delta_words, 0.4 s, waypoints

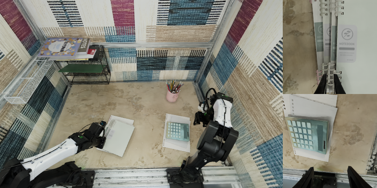R 352 762 374, -17 99 0, 98 17 -10, 60. L -253 850 310, 12 92 38, 95 1 -32, 13. Camera 905, 0 78 63, 100 0 0

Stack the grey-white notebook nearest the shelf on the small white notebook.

R tipaway 0 open 1 L left 7 up 46 away 4 ccw 2 open 21
